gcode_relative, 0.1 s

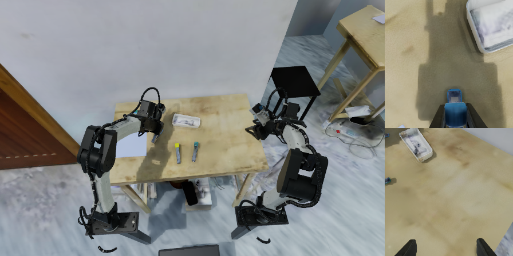R 357 -311 157, 55 55 -63, 70 -72 -2, 58. L 451 130 48, 45 -25 -86, -50 -87 -1, 20. Camera -166 -30 959, 55 -1 -84, -5 -100 -2

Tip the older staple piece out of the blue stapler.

T1 G91 G1 X0.0 Y0.0 Z0.0 A0.0 B0.0 C0.0 S58.1
T2 G91 G1 X-1.0 Y0.3 Z2.6 A-1.3 B-2.3 C0.0 S0.0
